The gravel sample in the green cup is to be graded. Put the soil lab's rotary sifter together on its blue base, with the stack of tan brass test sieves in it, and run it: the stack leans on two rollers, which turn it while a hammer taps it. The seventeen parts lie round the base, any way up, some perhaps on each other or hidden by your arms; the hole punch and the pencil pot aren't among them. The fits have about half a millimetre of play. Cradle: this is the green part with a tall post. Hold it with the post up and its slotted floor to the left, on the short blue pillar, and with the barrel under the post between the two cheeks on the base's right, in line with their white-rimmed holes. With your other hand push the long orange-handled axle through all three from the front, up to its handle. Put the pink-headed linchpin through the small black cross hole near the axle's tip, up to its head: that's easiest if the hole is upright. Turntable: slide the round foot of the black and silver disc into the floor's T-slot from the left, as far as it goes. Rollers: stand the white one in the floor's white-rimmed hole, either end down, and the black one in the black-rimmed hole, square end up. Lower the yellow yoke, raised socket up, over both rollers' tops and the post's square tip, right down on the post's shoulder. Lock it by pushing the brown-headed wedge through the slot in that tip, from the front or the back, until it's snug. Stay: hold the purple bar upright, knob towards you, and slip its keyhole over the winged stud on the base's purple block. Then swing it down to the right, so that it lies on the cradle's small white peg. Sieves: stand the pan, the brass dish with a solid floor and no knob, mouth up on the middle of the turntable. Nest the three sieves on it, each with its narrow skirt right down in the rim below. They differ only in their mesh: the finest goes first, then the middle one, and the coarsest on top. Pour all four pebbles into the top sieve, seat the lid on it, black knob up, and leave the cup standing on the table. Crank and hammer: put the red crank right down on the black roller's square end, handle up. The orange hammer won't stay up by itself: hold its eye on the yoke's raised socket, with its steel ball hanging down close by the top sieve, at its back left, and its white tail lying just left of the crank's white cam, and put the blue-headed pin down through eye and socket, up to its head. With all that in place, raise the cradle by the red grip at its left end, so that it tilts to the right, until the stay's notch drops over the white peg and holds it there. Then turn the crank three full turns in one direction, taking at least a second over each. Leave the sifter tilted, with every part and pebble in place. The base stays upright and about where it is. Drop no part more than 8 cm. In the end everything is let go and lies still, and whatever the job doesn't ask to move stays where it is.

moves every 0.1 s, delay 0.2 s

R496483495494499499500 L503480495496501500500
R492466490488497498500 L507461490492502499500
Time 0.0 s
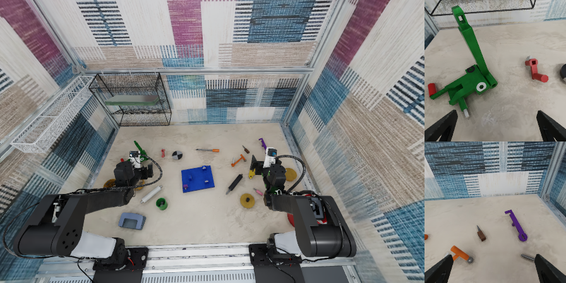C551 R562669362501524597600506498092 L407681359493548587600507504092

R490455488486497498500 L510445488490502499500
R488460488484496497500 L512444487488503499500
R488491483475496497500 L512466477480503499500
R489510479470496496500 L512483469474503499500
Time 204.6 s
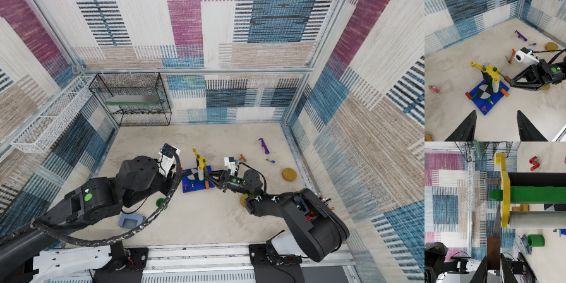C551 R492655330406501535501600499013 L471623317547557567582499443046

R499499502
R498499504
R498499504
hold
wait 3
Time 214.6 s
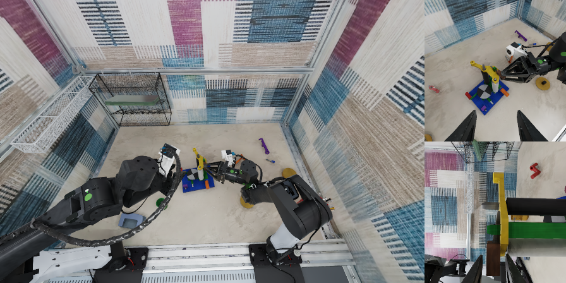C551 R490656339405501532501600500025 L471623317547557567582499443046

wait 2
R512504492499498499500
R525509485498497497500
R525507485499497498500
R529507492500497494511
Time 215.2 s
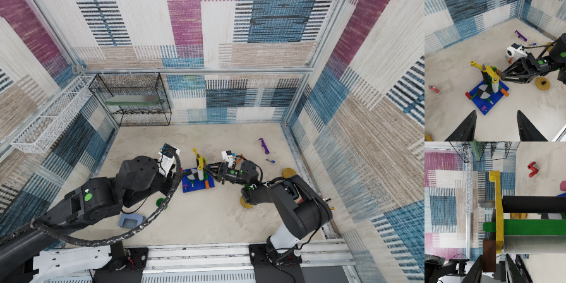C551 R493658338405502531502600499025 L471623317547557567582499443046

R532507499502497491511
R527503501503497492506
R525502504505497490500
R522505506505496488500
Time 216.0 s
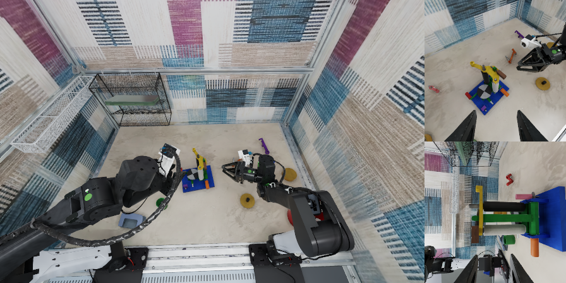C551 R512662341407518533520598503035 L471623317547557567582499443046

R528510510506495482500
R531512512505496481500
R533514515505496480500
R535516516505497478500
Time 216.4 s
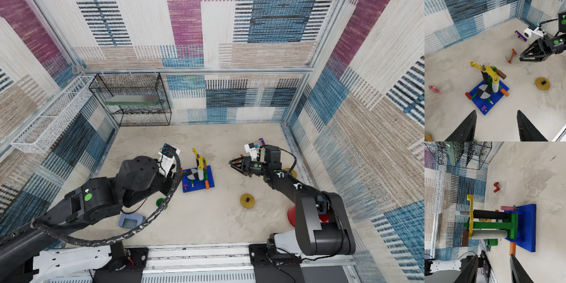C551 R522663348412532535538591514035 L471623317547557567582499443046

R525514509503497483500
R526513510503497483500
R530512512503497482500
R527509513503498485500
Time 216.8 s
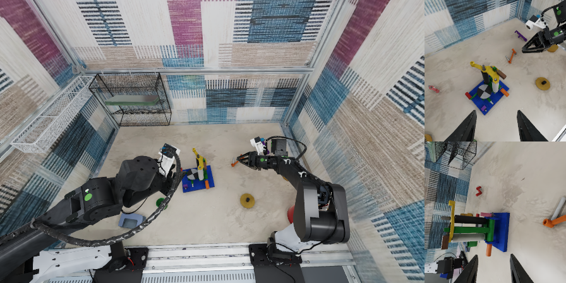C551 R532666354418546536554582520035 L471623317547557567582499443046

R530509515504498484500
R531510515504498482500
R526508514503499485500
R529508517504499484500
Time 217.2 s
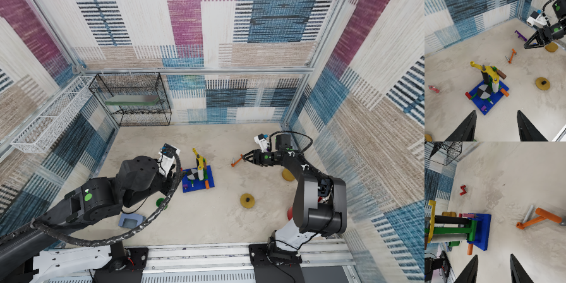C551 R540668359425555537565572524035 L471623317547557567582499443046

R532509518504499482500
R527507516503499485500
R531508518504500484500
R533508518505500483500
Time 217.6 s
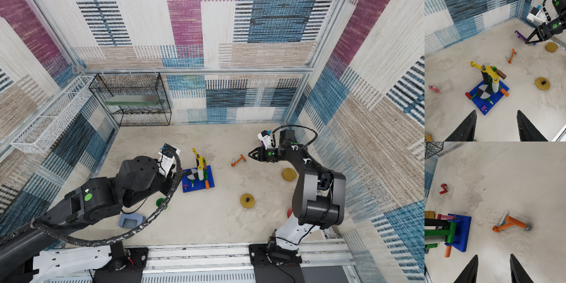C551 R549671365435565541576559528035 L471623317547557567582499443046

R528507516504500486500
R531507519504500484500
R534507521505499482500
R529505519504500485500
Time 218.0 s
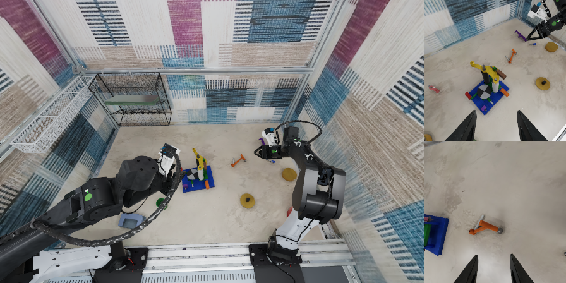C551 R558673370446572544584544531035 L471623317547557567582499443046

R532506520504500484500
R535507522505500483500
R528505520505500486500
R529506520505501486500
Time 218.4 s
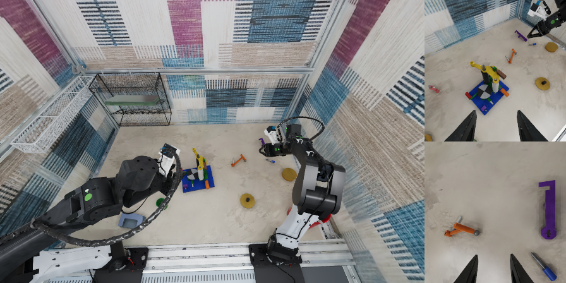C551 R566676375457577547590529534035 L471623317547557567582499443046

R528505520505501486500
R528504522506501487500
R523506522505501489500
R518507520504501492500
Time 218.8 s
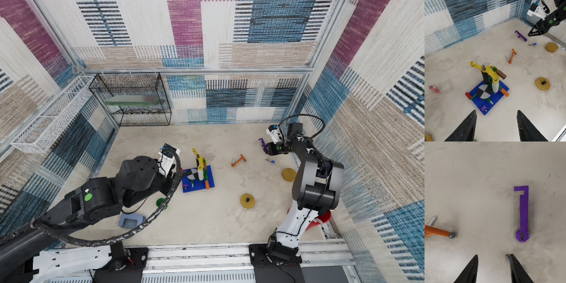C551 R575679380469581550593513535035 L471623317547557567582499443046

R512507520504500494500
R509506518503500495500
R507504516503500496500
R507502515503501497500
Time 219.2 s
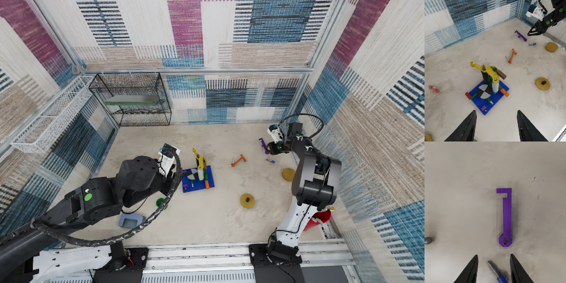C551 R578683384475582552593506535035 L471623317547557567582499443046

R506501515503501497500
R505502515503501497500
R505502514503500498500
R504500511503500498500
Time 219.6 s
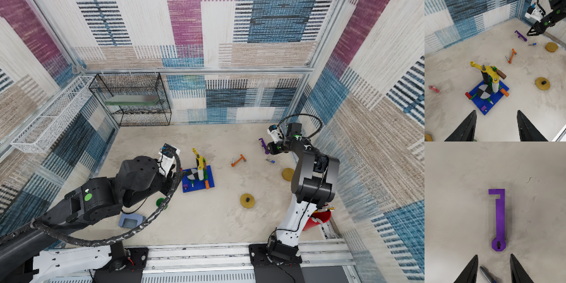C551 R580685386478582553594503535035 L471623317547557567582499443046

R503498510
R502497509
R502497508
R502497507
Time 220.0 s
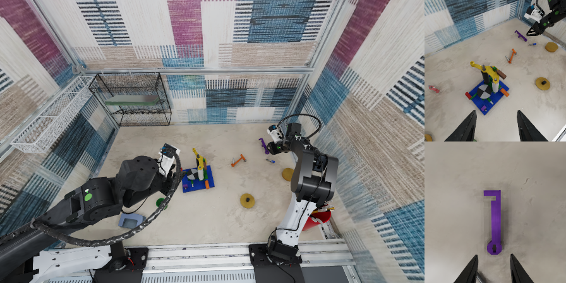C551 R581686387479582553594501535035 L471623317547557567582499443046

R502497507
R501498506
R501499504
hold
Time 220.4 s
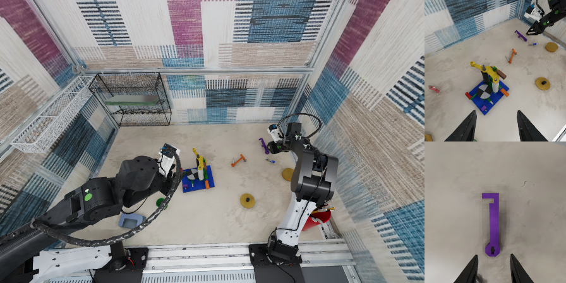C551 R581685388479581555594500535035 L471623317547557567582499443046

hold
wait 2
R498505505
R496511509
R494515512
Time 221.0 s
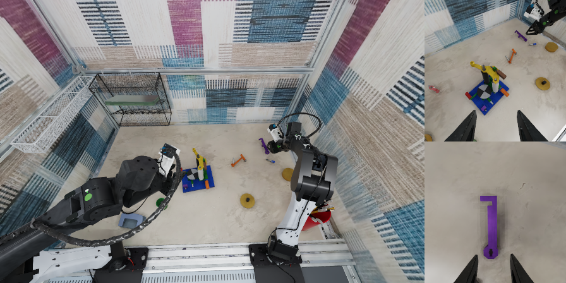C551 R582685389479581555594500535035 L471623317547557567582499443046

R492516511499499501500
R492512510
R494507509
R495505507
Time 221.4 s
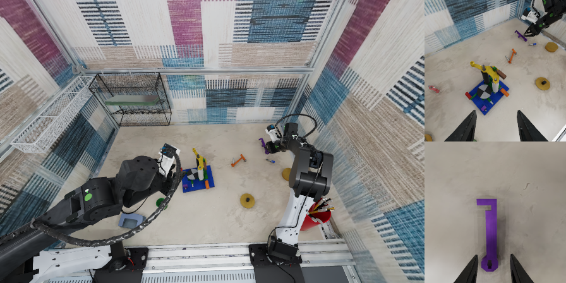C551 R580690392479582554593501536035 L471623317547557567582499443046

R495505506
R495506506
R495507505
R495507505
